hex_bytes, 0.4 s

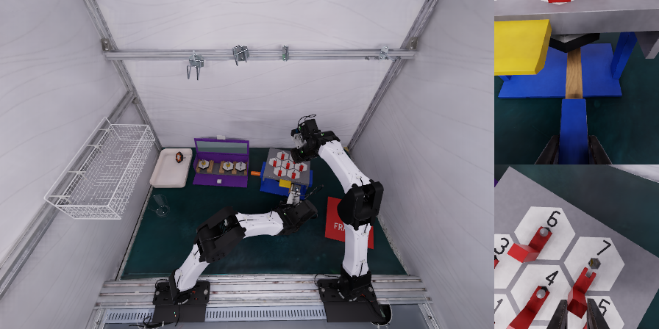R 228 682 634, -14 88 46, 96 0 30, 17. L 190 782 462, 17 53 83, 97 5 -23, 20. Camera 887, 0 75 66, 100 0 0

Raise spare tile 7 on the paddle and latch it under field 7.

8027FF808800800800E208258118187FE8057F6E5D
